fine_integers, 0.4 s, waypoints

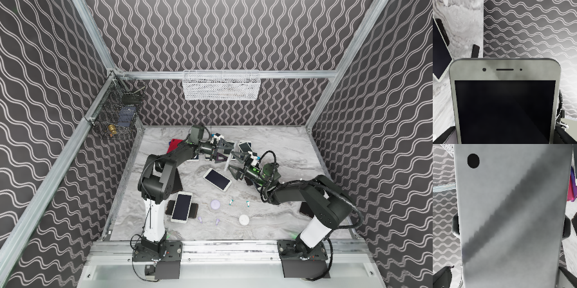R 337 -11 208, 58 81 7, -12 17 -98, 89. L 382 -6 198, -16 -98 -15, 13 -17 98, 78. Camera -116 61 900, 62 -1 -78, -1 -100 0
33683,-1119,20811,-13896,6009,-3401,8895,38216,-642,19803,17247,-85,-2353,7828

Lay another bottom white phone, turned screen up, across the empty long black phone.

33375,-1964,20820,-14223,5919,-3795,9016,38180,33,21040,16965,-567,-2240,3777
